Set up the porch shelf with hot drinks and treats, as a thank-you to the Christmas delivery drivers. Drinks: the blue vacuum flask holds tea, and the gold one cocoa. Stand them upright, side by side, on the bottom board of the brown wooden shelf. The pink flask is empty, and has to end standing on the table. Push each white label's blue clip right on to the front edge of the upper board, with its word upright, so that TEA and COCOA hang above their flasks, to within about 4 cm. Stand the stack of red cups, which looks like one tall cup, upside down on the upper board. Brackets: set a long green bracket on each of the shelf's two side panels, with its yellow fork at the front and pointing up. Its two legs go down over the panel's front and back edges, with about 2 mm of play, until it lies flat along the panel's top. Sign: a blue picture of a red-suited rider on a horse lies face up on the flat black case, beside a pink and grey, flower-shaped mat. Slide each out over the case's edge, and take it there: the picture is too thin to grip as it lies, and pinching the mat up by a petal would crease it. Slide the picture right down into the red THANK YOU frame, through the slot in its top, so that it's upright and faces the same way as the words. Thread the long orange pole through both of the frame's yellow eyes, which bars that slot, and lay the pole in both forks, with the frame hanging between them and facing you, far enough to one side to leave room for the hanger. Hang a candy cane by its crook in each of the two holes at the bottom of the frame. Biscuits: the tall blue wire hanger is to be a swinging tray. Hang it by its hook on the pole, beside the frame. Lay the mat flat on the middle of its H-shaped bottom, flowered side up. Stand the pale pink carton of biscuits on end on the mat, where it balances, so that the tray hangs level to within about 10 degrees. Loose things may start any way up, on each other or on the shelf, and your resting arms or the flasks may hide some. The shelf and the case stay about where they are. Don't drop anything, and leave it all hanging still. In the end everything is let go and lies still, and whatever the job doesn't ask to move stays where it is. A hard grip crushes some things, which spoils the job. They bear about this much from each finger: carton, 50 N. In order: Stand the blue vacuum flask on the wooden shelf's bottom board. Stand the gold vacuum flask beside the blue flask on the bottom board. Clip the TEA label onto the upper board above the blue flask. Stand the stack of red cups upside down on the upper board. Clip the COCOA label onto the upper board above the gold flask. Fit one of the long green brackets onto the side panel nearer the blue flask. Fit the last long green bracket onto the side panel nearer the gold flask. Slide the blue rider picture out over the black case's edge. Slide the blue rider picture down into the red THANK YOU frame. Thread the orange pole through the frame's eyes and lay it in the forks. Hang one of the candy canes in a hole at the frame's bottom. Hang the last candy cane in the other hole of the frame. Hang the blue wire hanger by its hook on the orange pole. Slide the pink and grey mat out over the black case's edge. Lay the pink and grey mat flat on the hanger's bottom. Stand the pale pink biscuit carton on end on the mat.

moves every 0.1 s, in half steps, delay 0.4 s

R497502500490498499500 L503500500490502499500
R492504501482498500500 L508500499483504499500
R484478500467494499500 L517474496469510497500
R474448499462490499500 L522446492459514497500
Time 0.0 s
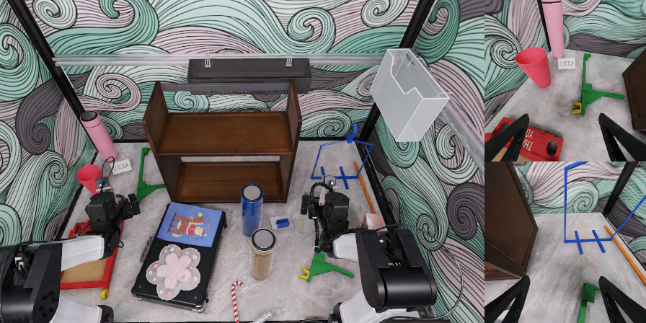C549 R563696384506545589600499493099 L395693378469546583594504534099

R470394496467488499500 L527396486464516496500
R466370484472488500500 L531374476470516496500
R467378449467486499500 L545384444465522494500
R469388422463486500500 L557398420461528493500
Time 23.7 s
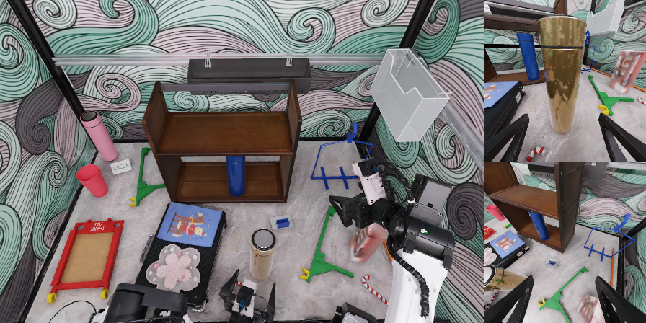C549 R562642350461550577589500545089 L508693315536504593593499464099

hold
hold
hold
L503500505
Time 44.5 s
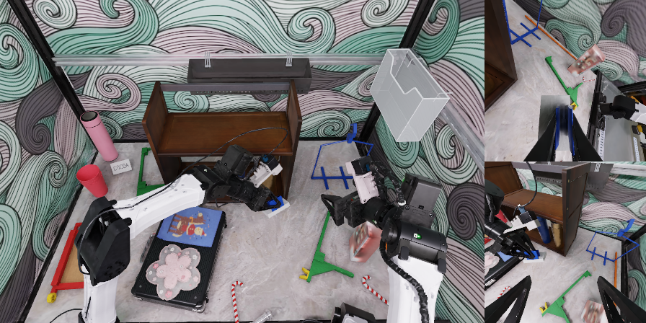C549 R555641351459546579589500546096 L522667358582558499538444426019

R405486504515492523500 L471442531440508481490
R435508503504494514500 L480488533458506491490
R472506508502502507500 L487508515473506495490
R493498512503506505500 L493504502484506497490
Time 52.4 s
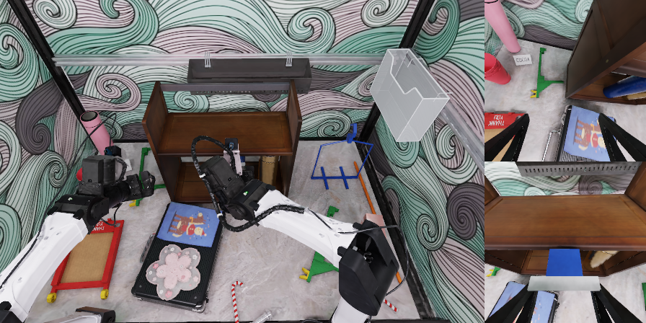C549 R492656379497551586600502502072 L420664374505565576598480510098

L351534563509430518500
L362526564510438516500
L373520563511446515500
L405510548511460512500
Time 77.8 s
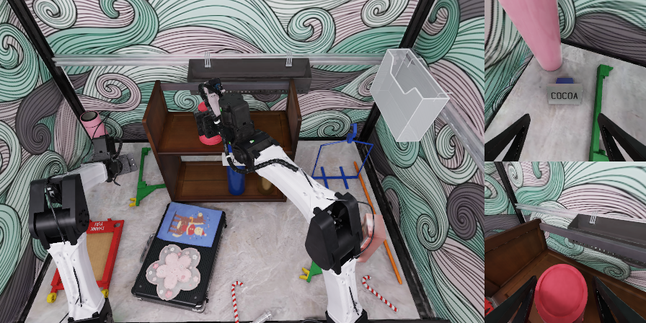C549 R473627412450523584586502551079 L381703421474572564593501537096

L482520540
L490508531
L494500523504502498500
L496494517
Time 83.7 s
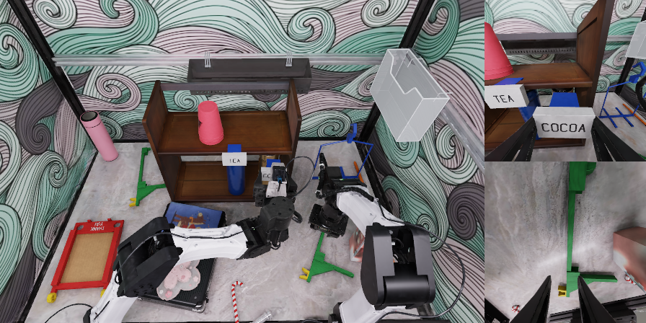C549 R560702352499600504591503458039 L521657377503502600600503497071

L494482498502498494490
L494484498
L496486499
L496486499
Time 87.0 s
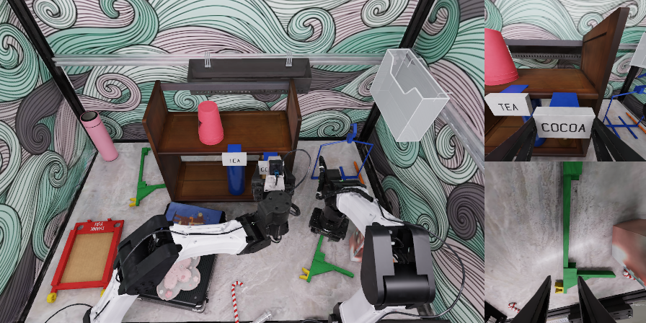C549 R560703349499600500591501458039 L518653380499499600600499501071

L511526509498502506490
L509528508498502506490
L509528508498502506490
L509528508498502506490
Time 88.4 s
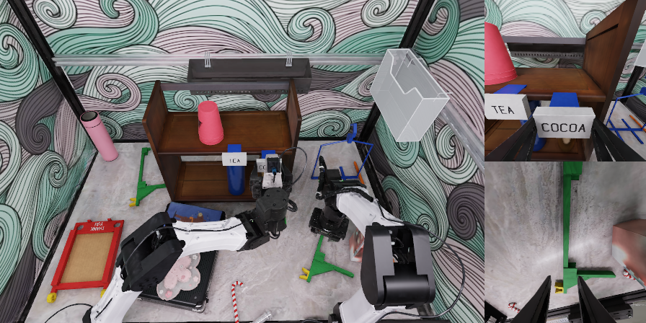C549 R560703349499600500591501458039 L518655383498498600600498502071

L500502503
L501502508
L500502513
L499502520
L499502523
L501500524
L501500524
L503500518
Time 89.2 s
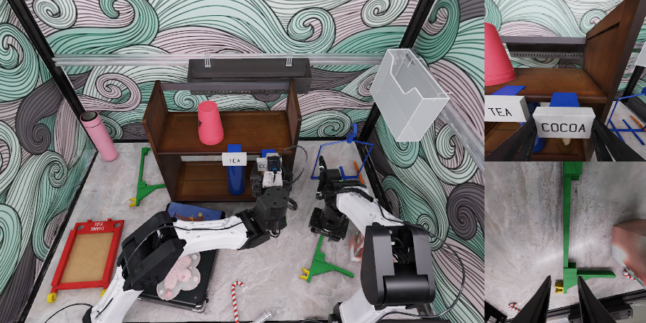C549 R560703350499600500591501458039 L518655385498498600600499502071

L503500513
L503500505
hold
hold
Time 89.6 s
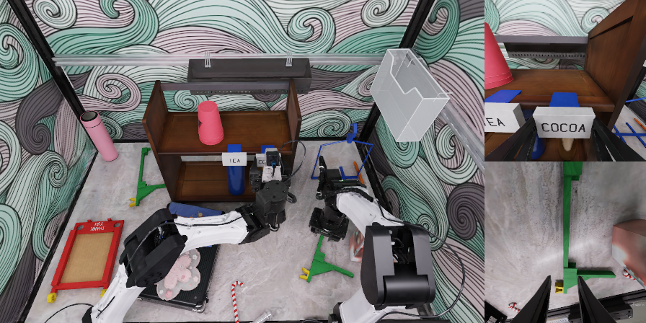C549 R560703350499600500591501458039 L517655389497498600600499503071

hold
hold
hold
hold
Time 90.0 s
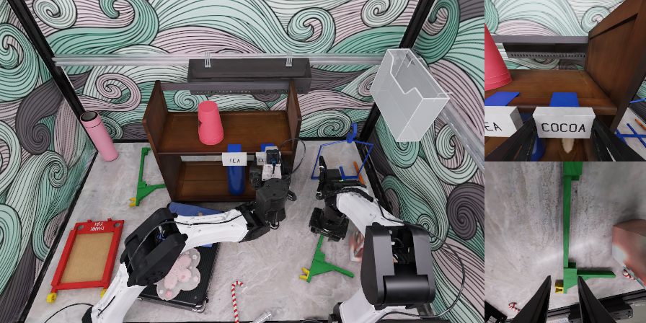C549 R560703350499600500591501458039 L517655390497498600600500503071

L502502501500500500520
L502502501500500500520
L502502501500500500519
hold
L497502497
L497502497
L497502497
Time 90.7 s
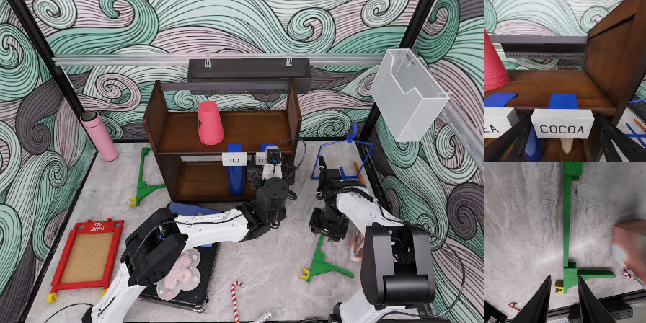C549 R560703350499600500591501458039 L518655390498498600600499502090

L497502497
L497502497
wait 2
R499508504
R499514510504500501500
R501534517507500501500
R503554521510502501500
R503574505503502500500
R502582494496502502500
R502572488493500499500
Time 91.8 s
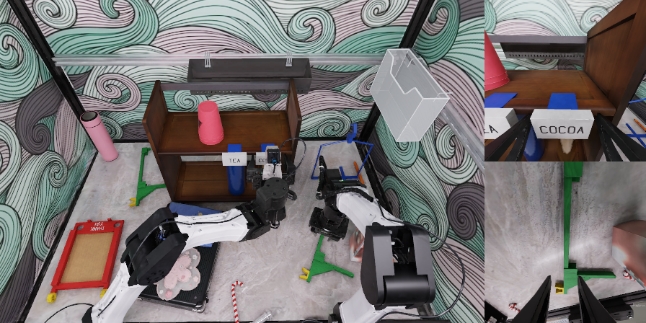C549 R560703351499600501591501458039 L518655390498498600600499502091

R503562484492500501500
R502546486494500500500
R501536483494500500500
R502526486
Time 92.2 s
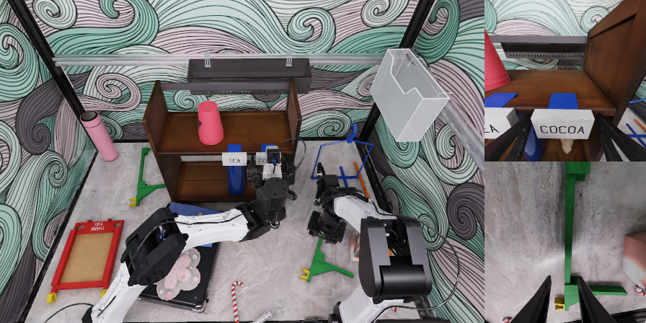C549 R560712351499600503591502458039 L518655390498498600600499502091

R502522486494500500500
R500520484493500499500
R501520483492500501500
R500520482492500501500
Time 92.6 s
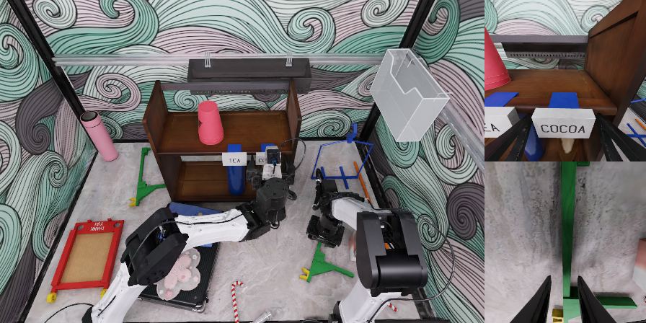C549 R560716351499600502591502458039 L518655390498498600600500502091

R501516483494500500500
R501510490497500500461
R500504497499500502461
R499500502500500500484
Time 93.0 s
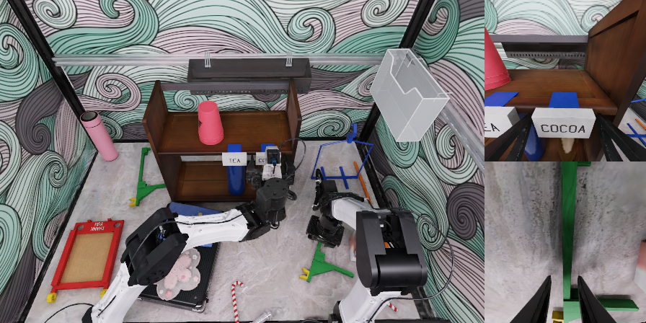C549 R561717351499600502591501458039 L518655390497498600600500503091

R500500500500500500491
R500500500500500500491
R500500500500500500491
hold
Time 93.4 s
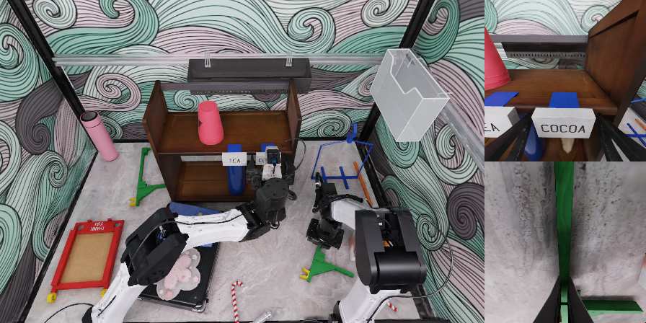C549 R561719349499600500591501458010 L518655390497498600600500503091

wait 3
L498498496
L498498490
L498496477
L497490466
L499480455502500494500
L500466448505500491500
L497452451507498488500
L493446455507498485500
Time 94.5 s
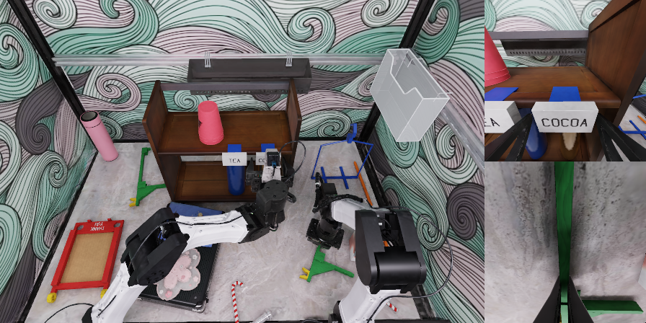C549 R561719349499600500591501457010 L517658389497500600600503503091

L489448460506498487500
L488454461505500488500
L490456463506504487500
L491458464507508482500
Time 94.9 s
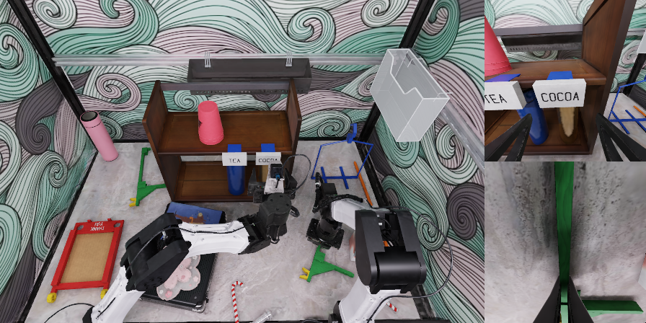C549 R561719349499600500591501457010 L519661382499501600600505501091

L488458464508512481494
L487458466508514478494
L484456463506518477493
L485454462506520477500
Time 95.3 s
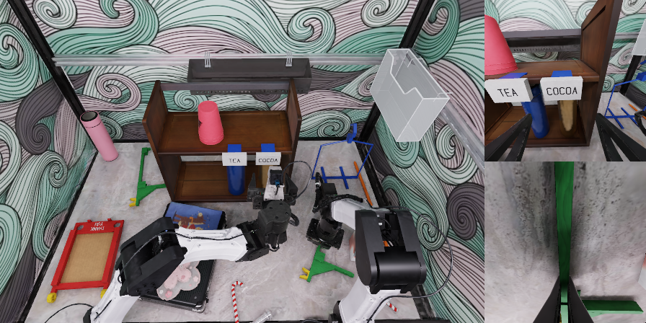C549 R561719349499600500591501457010 L518661376500500600600504500091

L479458456504522480494
L476462454501522480495
L462474449493522489488
L451484446488522495491
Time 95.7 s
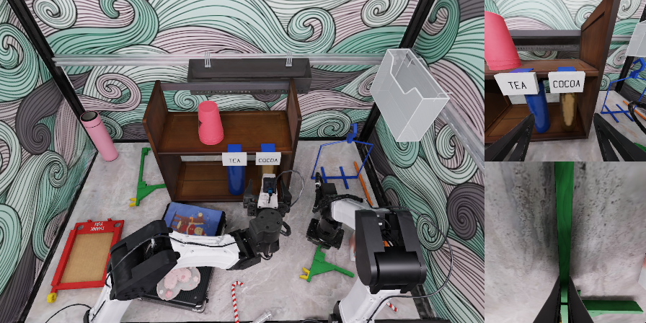C549 R561719349499600500591501457010 L515661371505500600600501495083

R500490494497500500491 L428490440480522502488
R499482489494500500491 L412496434475524508493
R492450501509510502491 L402490436469526508489
R484420516523520504491 L403486442467528509493
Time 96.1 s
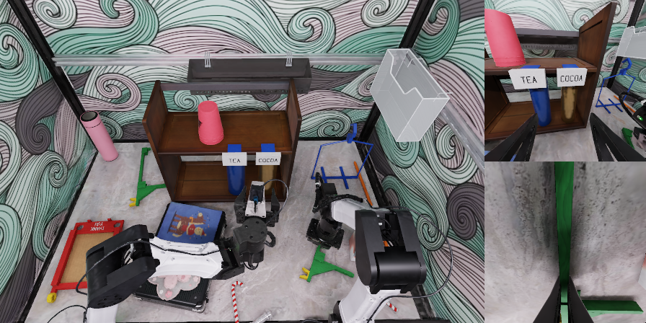C549 R561719349499600500591501457010 L509661364514502599599499486072

R459380531550528508491 L408480451464530506489
R436358542573530512491 L408484457461532506492
R404354534582520517491 L412478468462532505490
R392364526584512521491 L418470467465536502494
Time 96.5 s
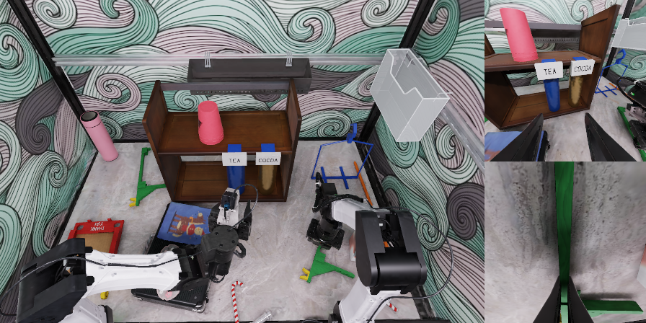C549 R561717349499600500590501456010 L494659354525513596597500475058

R383370524583502523491 L431460476473536501495
R379366532584494524491 L444440479478536498500
R374358535582486527491 L460428485488538495500
R370350537582482530491 L469426487494540498500
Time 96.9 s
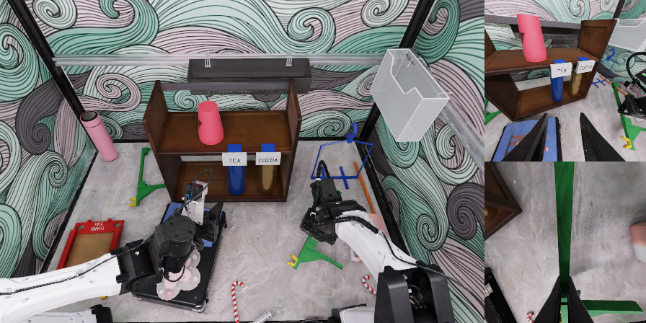C549 R549696352494594534586522454010 L478650349538526589593493463045

R364348535574480536491 L478434486499542502500
R359344531566478543491 L486434486503544503500
R357340537550478558491 L492434485506546502500
R350334541537478571491 L494434485507548504500
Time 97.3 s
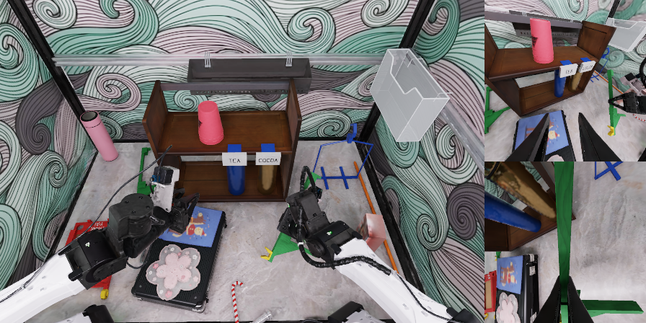C549 R529680353480575563587543476010 L466641349548533582588487454042

R357324555522480589491 L494440495507540504500
R360320558509476601491 L493446505506534502500
R383320574495478611491 L494458508507522501500
R404320586486482616491 L492464509506514500500
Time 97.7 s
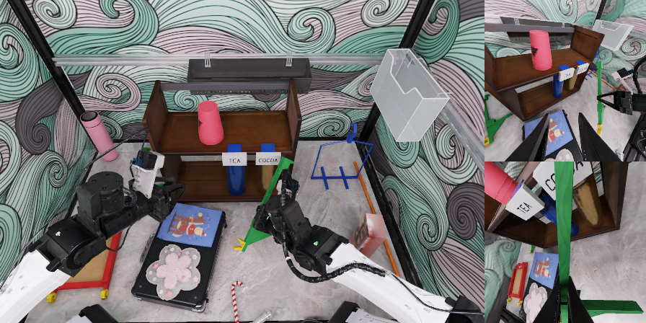C549 R508666355461555574581558500010 L460633351558534574581488442042

R430334595485486605491 L498468499507510498500
R446348593487488593491 L500468497507508498500
R461376569497490568491 L501470493510506498500
R471398546504492548491 L500470494510504498500
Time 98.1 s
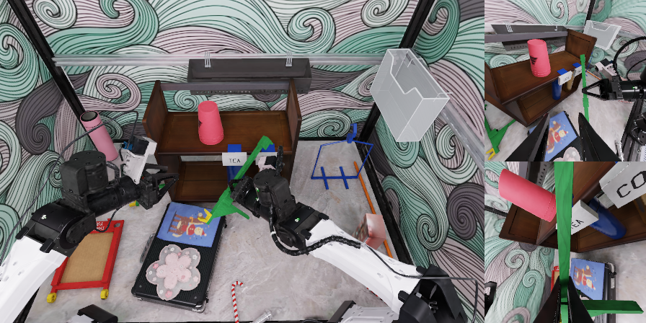C549 R491650367439537570552585501010 L457629354565535567574489434042

R479416516510492532491 L498470496508504496500
R485422503513492524491 L498470496508502496500
R490426497516494519491 L498472496508502496500
R491430495517494517491 L501480496507502498500
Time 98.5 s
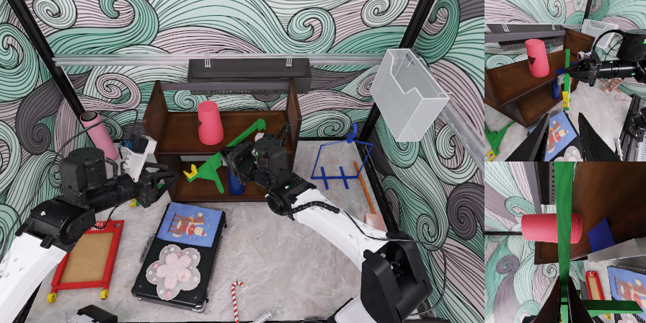C549 R485639384430522568519598489010 L457628354567535566573489432042

R493430496517494517491 L500488497
R493430496518494515491 L500490497
R493436496515496513491 L498492499
R495452496512498510491 L500492500
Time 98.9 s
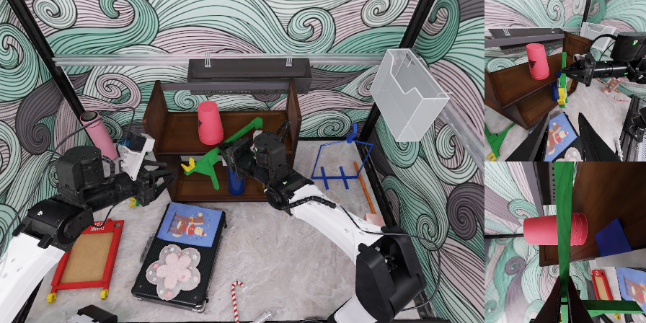C549 R484637385429519567514598487010 L457626354568533566572489431042

R498472496508498506491 L499496502
R498490496 L500498503
R501498496
hold
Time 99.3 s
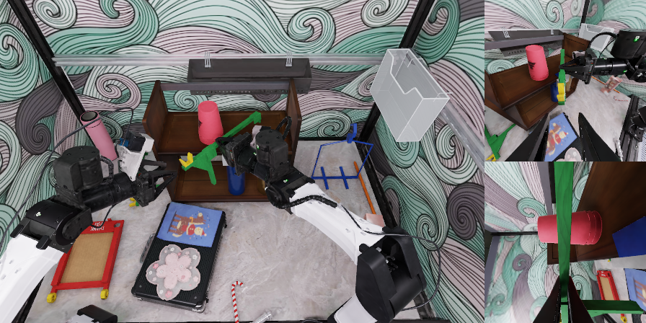C549 R483631385427512567509599492010 L457625353568533565571490431042

R503502497
hold
R503502497
hold
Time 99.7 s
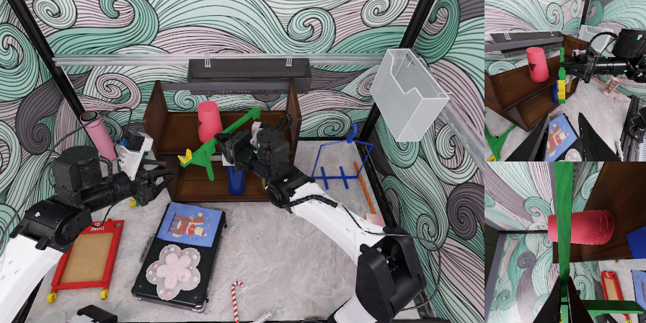C549 R482628385426509566507600495010 L457625354568532566571490431042

R501504498
R501506498
R500508500
R500508500
R500508500 L504500511500498500500
R500508500 L507500519503494500500
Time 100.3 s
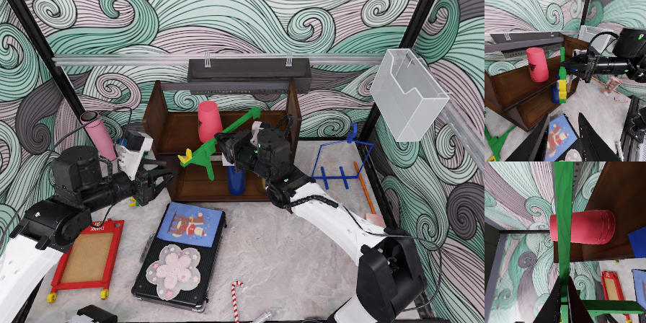C549 R482628385426508566506600495010 L457624354568531566571491431042

R500508500 L521500541507490498500
R500506500 L530498557508488496500
R500506500 L547512563505492497500
R500504500 L552524562500494497500
L553530555
L551530551498498499500
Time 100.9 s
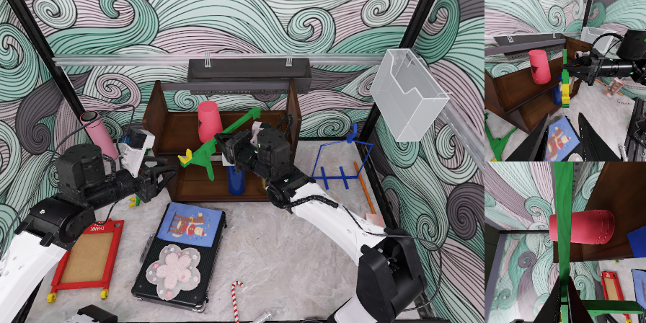C549 R482628385426508566507600495010 L458624357567530568573492432042

L544524544498498499500
L539522538497498500500
L526508525
L518496515
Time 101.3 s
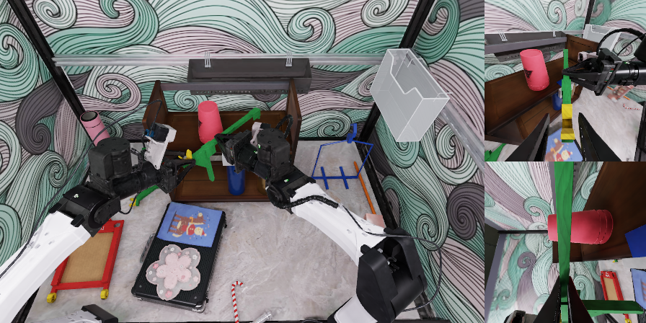C549 R482629385426509566507600494010 L467629366566531568573492432042

L511490509
L508492506
L507496504
L507500504
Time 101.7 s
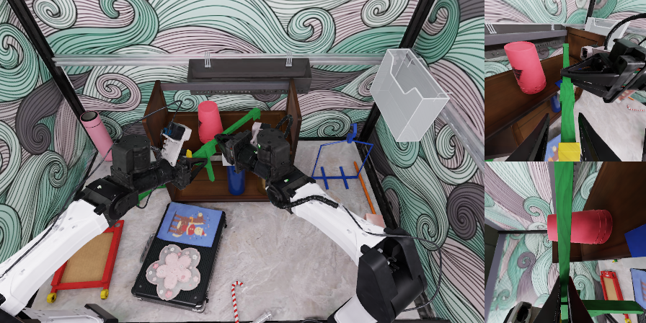C549 R482629385426509566507600494010 L472634371566533568573492432042

L507500504
L507500504
L506500502497500497460
L502500501498500499460
